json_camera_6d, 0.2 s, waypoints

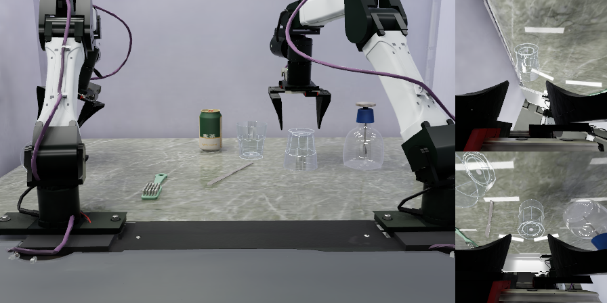R 173 -68 1118, 1 94 34, 100 -2 1, 86. L -402 -72 1111, -33 93 14, 94 33 2, 86. Camera 303, 0 -97 -23
{"right": {"position": [0.173, -0.068, 1.118], "rotation": [-0.016, -0.339, 0.941, 1.000, -0.015, 0.011], "gripper": 0.086}, "left": {"position": [-0.402, -0.072, 1.111], "rotation": [0.029, -0.134, 0.991, 0.942, 0.335, 0.017], "gripper": 0.086}}

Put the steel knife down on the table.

{"right": {"position": [0.140, -0.101, 1.085], "rotation": [0.113, -0.395, 0.912, 0.993, 0.017, -0.116], "gripper": 0.046}, "left": {"position": [-0.402, -0.072, 1.111], "rotation": [0.028, -0.133, 0.991, 0.942, 0.334, 0.018], "gripper": 0.086}}
